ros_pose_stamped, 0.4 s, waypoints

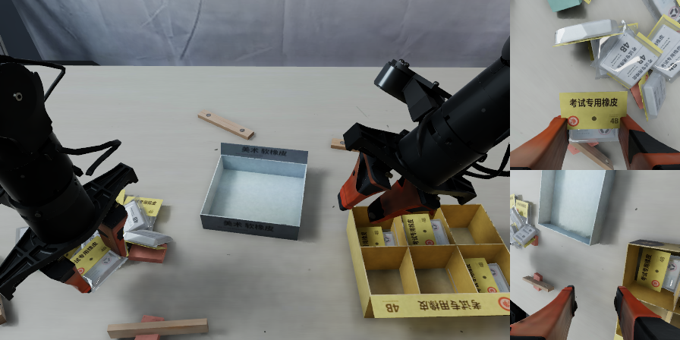R 310 -122 107, 3 55 -83, 6 -83 -55, 39. L 258 169 63, 2 -13 -99, 83 -56 8, 44. Camera -11 -12 476, 71 2 -71, 2 -100 -1
right_pose: {position: {x: 0.3101, y: -0.1220, z: 0.1070}, orientation: {x: -0.957, y: -0.024, z: -0.025, w: 0.287}}
right_gripper: {position: 0.0391}
left_pose: {position: {x: 0.2584, y: 0.1688, z: 0.0634}, orientation: {x: 0.882, y: 0.466, z: -0.022, w: 0.060}}
left_gripper: {position: 0.0441}

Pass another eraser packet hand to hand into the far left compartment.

right_pose: {position: {x: 0.2872, y: -0.0206, z: 0.1357}, orientation: {x: -0.909, y: 0.004, z: -0.086, w: 0.408}}
right_gripper: {position: 0.0400}
left_pose: {position: {x: 0.2879, y: 0.0829, z: 0.1219}, orientation: {x: 0.781, y: 0.581, z: -0.121, w: 0.196}}
left_gripper: {position: 0.0000}
